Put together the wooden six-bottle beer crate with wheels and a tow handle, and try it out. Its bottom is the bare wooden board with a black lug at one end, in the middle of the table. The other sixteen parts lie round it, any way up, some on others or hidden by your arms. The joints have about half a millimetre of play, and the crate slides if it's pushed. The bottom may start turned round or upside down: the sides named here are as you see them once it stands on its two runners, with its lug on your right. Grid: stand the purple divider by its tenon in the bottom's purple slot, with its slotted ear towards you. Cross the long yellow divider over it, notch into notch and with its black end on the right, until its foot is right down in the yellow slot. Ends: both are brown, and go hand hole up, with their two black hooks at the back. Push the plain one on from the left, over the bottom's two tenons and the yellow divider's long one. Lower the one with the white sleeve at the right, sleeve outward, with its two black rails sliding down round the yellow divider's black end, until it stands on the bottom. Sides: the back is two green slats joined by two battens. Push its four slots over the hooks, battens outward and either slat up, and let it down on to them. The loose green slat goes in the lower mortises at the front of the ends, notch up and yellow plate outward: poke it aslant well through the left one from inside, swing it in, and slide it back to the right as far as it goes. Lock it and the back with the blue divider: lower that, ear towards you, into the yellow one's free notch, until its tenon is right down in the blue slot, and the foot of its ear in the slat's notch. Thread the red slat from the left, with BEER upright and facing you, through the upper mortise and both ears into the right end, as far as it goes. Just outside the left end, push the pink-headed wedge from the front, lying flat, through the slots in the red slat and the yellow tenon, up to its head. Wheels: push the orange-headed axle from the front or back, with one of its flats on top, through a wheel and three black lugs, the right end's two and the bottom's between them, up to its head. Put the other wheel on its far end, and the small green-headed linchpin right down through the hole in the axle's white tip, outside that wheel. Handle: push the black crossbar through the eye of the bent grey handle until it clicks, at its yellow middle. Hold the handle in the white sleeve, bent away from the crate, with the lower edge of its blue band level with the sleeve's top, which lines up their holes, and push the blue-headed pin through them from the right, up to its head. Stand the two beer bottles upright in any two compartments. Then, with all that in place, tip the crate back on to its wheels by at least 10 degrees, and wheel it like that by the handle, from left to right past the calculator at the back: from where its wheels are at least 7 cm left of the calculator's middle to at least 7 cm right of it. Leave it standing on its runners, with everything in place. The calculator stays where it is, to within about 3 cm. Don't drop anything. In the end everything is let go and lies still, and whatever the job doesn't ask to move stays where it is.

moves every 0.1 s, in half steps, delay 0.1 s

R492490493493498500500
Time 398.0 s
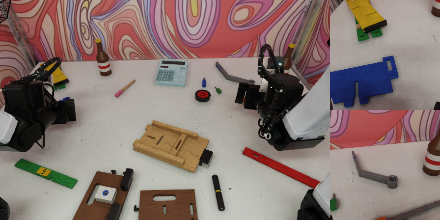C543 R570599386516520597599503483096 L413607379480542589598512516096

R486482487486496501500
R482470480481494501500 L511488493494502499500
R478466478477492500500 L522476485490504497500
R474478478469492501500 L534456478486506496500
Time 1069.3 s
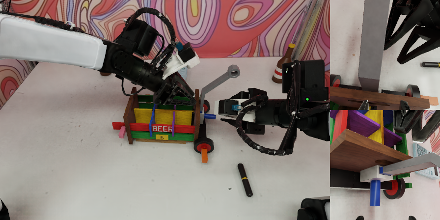C543 R537596354437550559511431571039 L517587358586551494500489401030

R508492475472526500500 L510448476496490479500
R511488469466534499500 L511446477496490479500
R515486467462542498500 L510448478496490479500
R520492465454548499500 L510450478494486478500
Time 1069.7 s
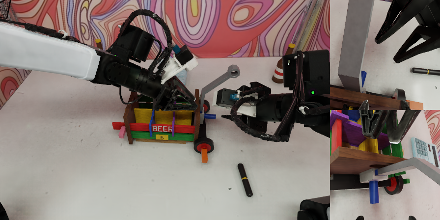C543 R536590352443554561520437575039 L517586352589546495503483401030

R524498463453550498500 L510452476494482478500
R529506462451552497500 L509450464488476472500
R531510458451554497500 L511446453484472468500
R531510458454554496500 L510442448480466463500
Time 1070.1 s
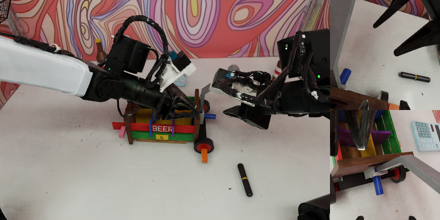C543 R537585348454564561536451579039 L517587345591541498510474404030

R531508458454554496500 L513436450479462460500
R531510458456554495500 L513434454479460457500
R532514461456554495500 L512432456477458456500
R533520459455554494500 L508434458475456455500
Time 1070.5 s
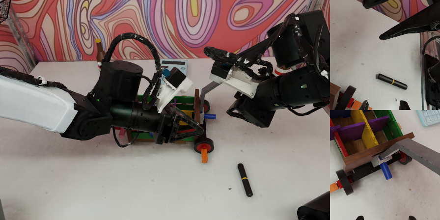C543 R538582343466575557554466577039 L517588332594533506520459411030

R533520459456554493500 L505436459473454454500
R531518458457552494500 L504436461473452454500
R531520455460552493500 L503440463472452453500
R531522455460552493500 L500442465472450453500
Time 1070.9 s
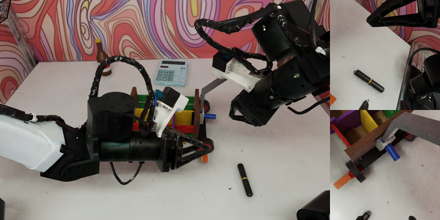C543 R540582339478585548571481568039 L519588319596524517528444422030

R531524455460550493500 L496446467470450452500
R531524455460550493500 L494454466469448454500
R529526454460550493500 L493464468466448455500
R527528453460548493500 L490480466464448458500
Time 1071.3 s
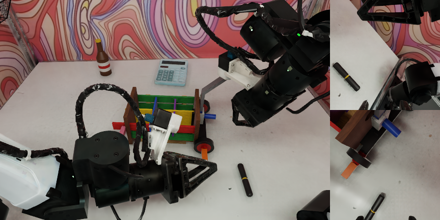C543 R542584334487593536585492551039 L520586306594514530531430436030

R527528453461548491500 L486486469462446457500
R525530452463546492500 L483488469462446457500
R523530453464544495500 L485488475463448460500
R519524460471534495500 L489476491470456464500
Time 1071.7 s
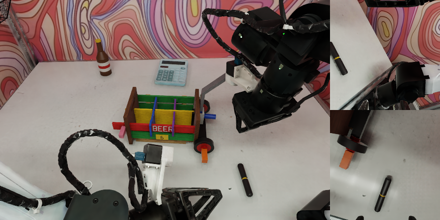C543 R544587330495597522595498531039 L519590295589509545532418453030

R517522463472528496500 L490472497473462466500
R516522468475524495500 L491482495476466470500
R515520470478522494500 L492492491479472476500
R515520470478520494500 L495494485483476478500
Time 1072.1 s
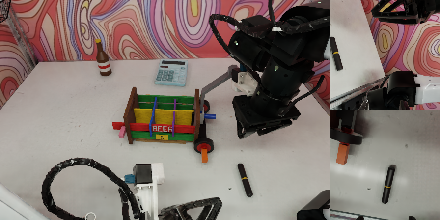C543 R544589327497599513598501518039 L519589291582504557528410467030

R516518472481516493500 L495492493485480482500
R516520472481514493500 L496492495487482483500
R516520472482512494500 L499496495487484486500
R517522471481512493500 L498498492489486487500
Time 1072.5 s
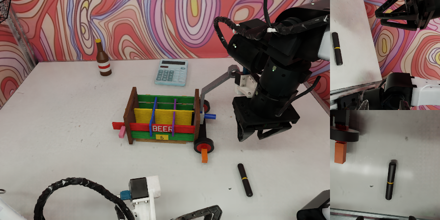C543 R544591326496600508599503510039 L518589288578503563525407474030

R518526469482512492500 L500500488489486487500
R518526469482508492500 L500498493490488489500
R517524471483504490500 L501496498492492491500
R518520473484502491500 L501494503495494493500
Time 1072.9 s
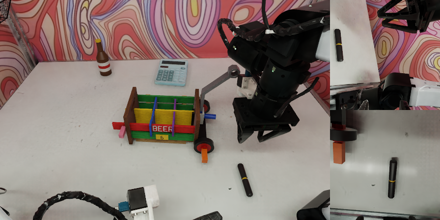C543 R544592326496600506600504505039 L518590286575503566522405479030

R518518473487502490500 L501496503498494496500
R518516473487500490500 L501496503498496496500
R520516474487500490500 L502496501498496496500
R516514477489500491500
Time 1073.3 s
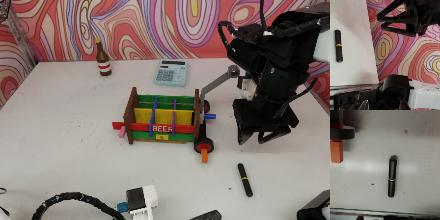C543 R545592325497600504600503504039 L518590287574503567521404480030

R511508485491500495500
R507504492
R504502498
hold
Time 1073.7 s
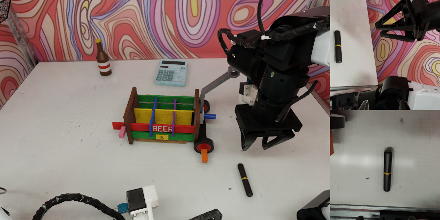C543 R546594322499600499600501503039 L518590287573502568521404481030

hold
hold
R499524497
R499546495
R499570495
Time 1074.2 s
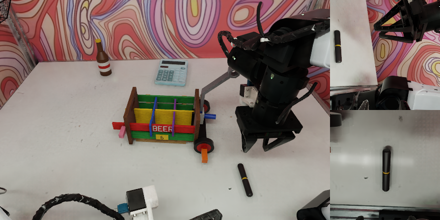C543 R547596321500600497600500503039 L518590287573502568520404481030

R494576503507500504500
R489570510511500504500
R485562517515500506500
R482550522515502506500
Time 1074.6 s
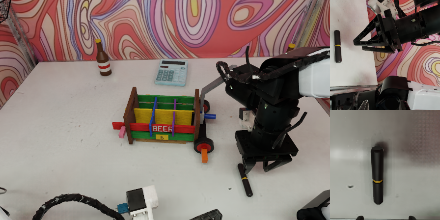C543 R549609317503600493600498503039 L518590287573502568520404481030

R483544520515502506500
R483532520512500507500
R484526519510500506500
R487522518509500505500
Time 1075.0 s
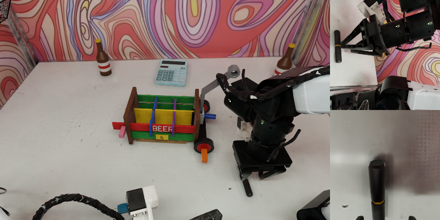C543 R548617318501600496600499502039 L518590287573502568520404481030

R488520516507500504500
R490520513505500503500
R488514512505500503500
R489514510505500503500
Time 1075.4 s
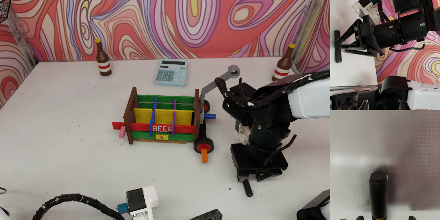C543 R548620318501600497600499502039 L518590287573502568520404481030

R489514510505500503500
R491514508505500503500
R492510509505500503500
R492504509505500503500
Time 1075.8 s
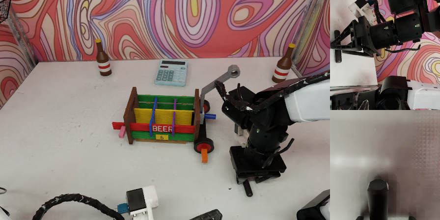C543 R548622319500600497600500502039 L518590287573502568520404481030

R491504508505500503500
R491504508
R492504509
R491504508505500503500
R491504508
R491504508
R492504509
R492504509
R491504508
R491504508
R492504509
R492504509505500503460
R491504508505500503460
R494504506504500500484
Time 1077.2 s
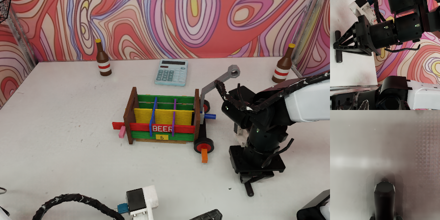C543 R548622319500600498600500502015 L518590287573502568520404481030

R494504506504500500487
R495504504503500502487
R495504504503498502487
R494504503
R494504503
R495504504
R494504503
R494504503
R495504504
R495504504
R494504503
R494504503
R495504504
R496504502
R494504503
R495504501
R499476502502500501490
R502448501
R490420501502504501490
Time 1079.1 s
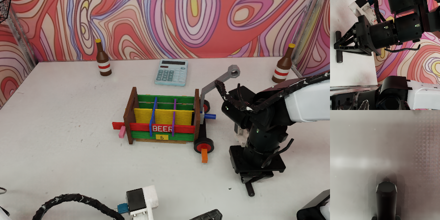C543 R548622319500600497600500502013 L518590287573502568520404481030

R475400504503508502490
R470398496500512500490
R481430489497512498490
R478434482497518498490
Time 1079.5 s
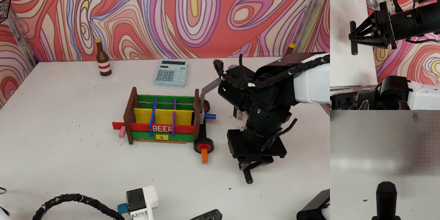C543 R544609321499600500600501499013 L518590287573502568520404481030

R468432479497524498490
R452418483498528499490
R466438492500524500490
R461450487497532498490
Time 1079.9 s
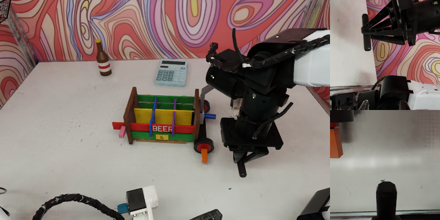C543 R538599319499600500600501492013 L518590287573502568520404481030

R453454482497538498490
R446454485497534501490
R435470488501542503490
R430490485499548502490
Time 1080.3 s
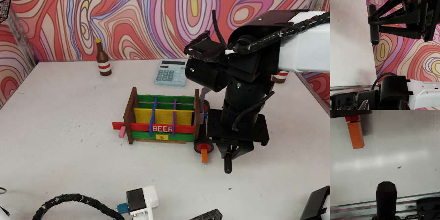C543 R530593317499600498598500478013 L518590287573502568520404481030

R440498488500540500490
R439514494501540503490
R436528499504542505490
R433534500503538506490
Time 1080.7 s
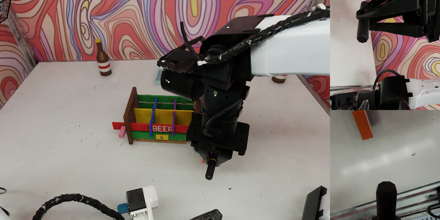C543 R522596314502600496592497461013 L518590287573502568520404481030

R434546498503534506490
R440554500503532506490
R445562496504530505490
R445564498504528505490
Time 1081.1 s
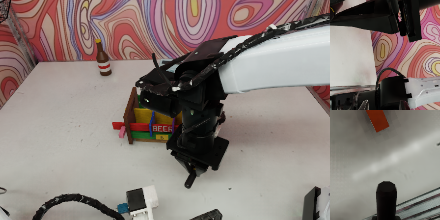C543 R513604313501600496585497448013 L518590287573502568520404481030

R453562501504524505490 L485494494500504500500
R460558505505518507490 L470488487499508497500
R470538503505512507490 L471488490499508497500
R477528503503508506490 L466478492499508495500
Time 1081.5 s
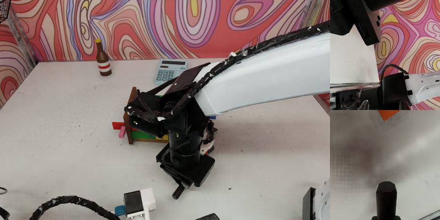C543 R509615313501600497579497439013 L516591285575503566522404480030

R482522503504504505490 L466472492498508492500
R488524500 L463474488498508492500
R492522498 L467474490500508493500
R493518500 L474478494499506495500
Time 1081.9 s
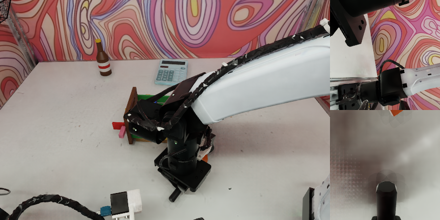C543 R507619313499600498578499437013 L511589283578502563519404480030

R493514500 L476480498499504495500
R493512500 L476480498499504495500
R496512500 L476484498
R496512500 L476484498499504497500
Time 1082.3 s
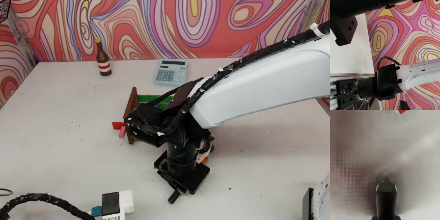C543 R506621313499600498578500437013 L508587282580501560517403480030

R498510499 L479484500
R497506498 L485486503
L489492503
L491494504
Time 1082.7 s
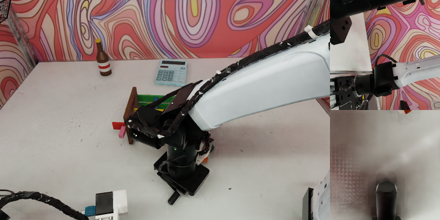C543 R506622313498600498578500437013 L507586281581500559515403480030

L491494504
L493496505
L496498502
hold
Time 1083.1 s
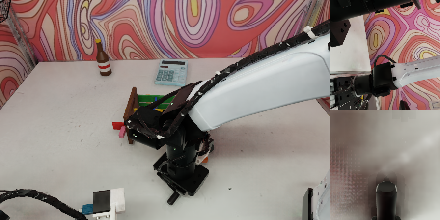C543 R506622313498600498578500437013 L506585281581500559514403480030

hold
hold
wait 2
R500500500500500500527
R500500500500500500527
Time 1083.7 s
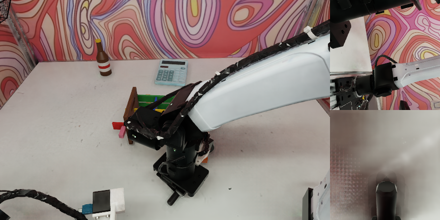C543 R506622313499600498578500437016 L506585281581500559515403480030

R499500502500500500521
R496500507
R494502506
R496502507
R494500506
R494500506
R494500506
R495500504
R496486502
R496474502
R498458503
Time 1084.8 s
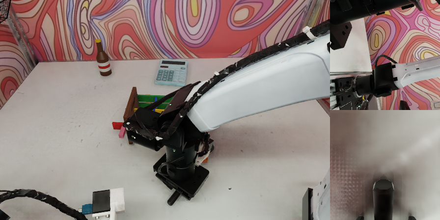C543 R506622313499600498578499437039 L506585281581500559515403480030

R502446504
R510434499
R516424496
R519412495
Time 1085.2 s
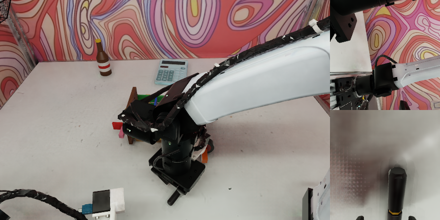C543 R504617314498600499578501437039 L506585281581500559515403480030

R522406494
R526404492
R528404488500500496500
R529408489
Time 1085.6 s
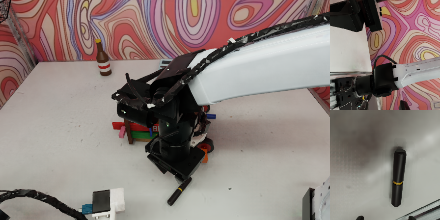C543 R503606314497600499578502437039 L506585281581500559515403480030

R532414489
R532438489500500493500
R532458489500500493500
R531472490
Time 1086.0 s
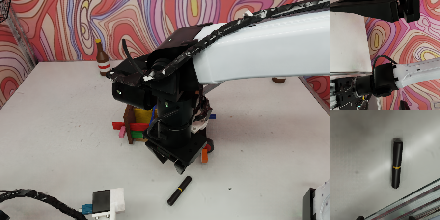C543 R503597314497600499578502437039 L506585281581500559515403480030

R527474493
R522474494
R519474495
R515476497
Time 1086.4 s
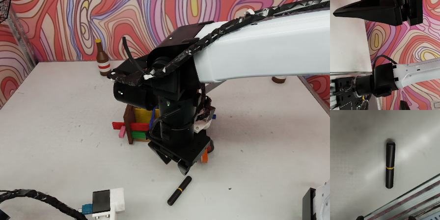C543 R505596314499600498578499437039 L506585281581500559515403480030

R510484499
R507494500
hold
hold
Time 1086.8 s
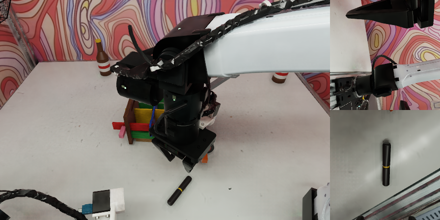C543 R506594313499600499578500437039 L506585281581500559515403480030

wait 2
R501502503501490503500
R503502506502478504500
R507502508506464506500
R507506511508454507500
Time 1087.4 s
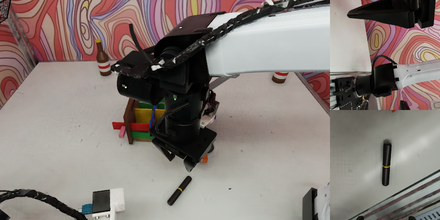C543 R506593313498600500581501441039 L506585281581500559515403480030

R507508511508448507500
R505510512507444508500
R502510513508442509500
R502510513508440509500
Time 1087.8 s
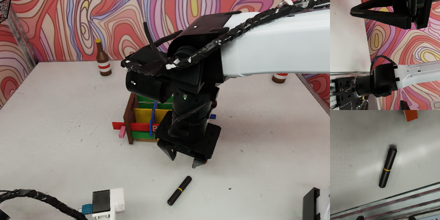C543 R508593314495600502592506462039 L506585281581500559515403480030

R500508512508440509500
R498508511507440511500
R498510511507440511500
R497510510506438513500
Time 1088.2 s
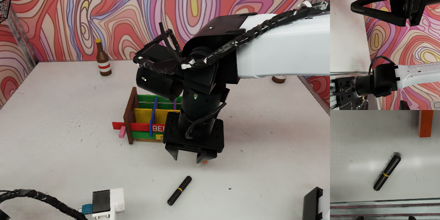C543 R510593316491599505599510488039 L506585281581500559515403480030

R493508508506438513500
R493508505506438513500
R491508504505438515500
R491508504504438514500
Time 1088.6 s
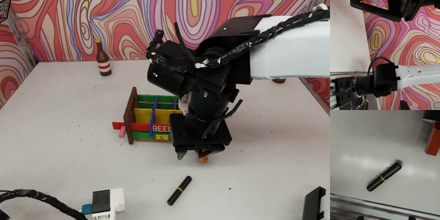C543 R511593317486599506598513515039 L506585281581500559515403480030

R491506504504438514500
R491506504505436515500
R492506502505436515500
R492506502504436516500
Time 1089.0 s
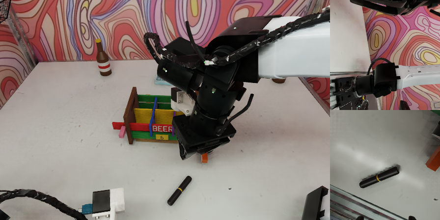C543 R513594319482598504590515541039 L506585281581500559515403480030

R489506503504436516500
R489508503504436516500
R488506500506436517500
R488506500506436517500
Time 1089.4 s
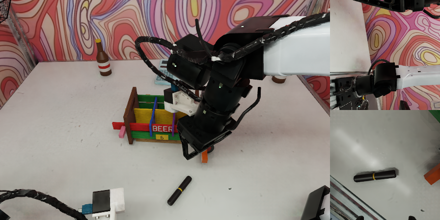C543 R514594320478598501575517564039 L506585281581500559515403480030

R488504500506436517500
R488504500505436519500
R488504500503436518500
R489506498503434518500
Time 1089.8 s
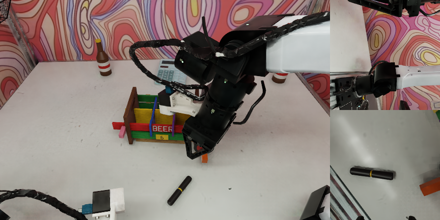C543 R515594321474597498554517583039 L506585281581500559515403480029

R489506498502434517500
R489508498503434515500
R489506498503436515500
R487502499502436517500
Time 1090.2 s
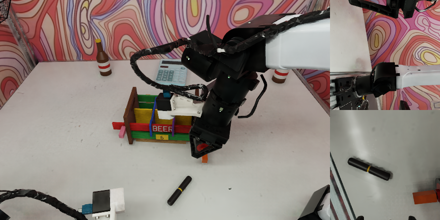C543 R516595323472596493528515595039 L506585281581500559515403480029

R486498501501436519500
R486498501501436519500
R487500499501436519500
R489500498501438519500
